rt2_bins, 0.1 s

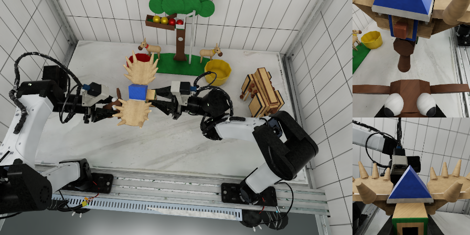R 216 52 303, -1 97 26, 98 -4 17, 31. L 200 181 253, 23 -88 -42, -97 -21 -10, 41. Camera -147 -41 847, 48 3 -88, 7 -100 1

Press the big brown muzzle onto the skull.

0 128 128 128 128 128 128 255 128 128 128 129 128 128 255
